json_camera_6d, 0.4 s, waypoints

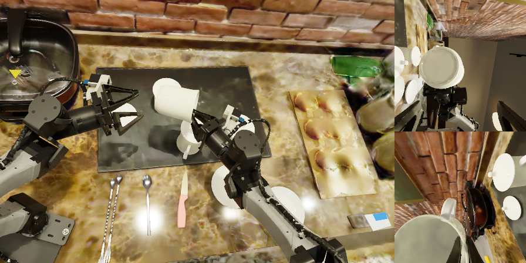R -14 -48 721, -64 -70 31, -17 52 84, 10. L -145 -62 635, 93 -29 23, 7 -46 -88, 92. Camera 862, 20 -41 -89
{"right": {"position": [-0.014, -0.048, 0.721], "rotation": [0.751, -0.481, 0.452, -0.170, 0.522, 0.836], "gripper": 0.010}, "left": {"position": [-0.145, -0.062, 0.635], "rotation": [-0.361, -0.838, 0.410, 0.074, -0.463, -0.883], "gripper": 0.092}}

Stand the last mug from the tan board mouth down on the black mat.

{"right": {"position": [-0.010, -0.059, 0.692], "rotation": [0.755, -0.504, 0.419, -0.201, 0.430, 0.880], "gripper": 0.000}, "left": {"position": [-0.144, -0.063, 0.636], "rotation": [-0.363, -0.835, 0.413, 0.069, -0.466, -0.882], "gripper": 0.093}}
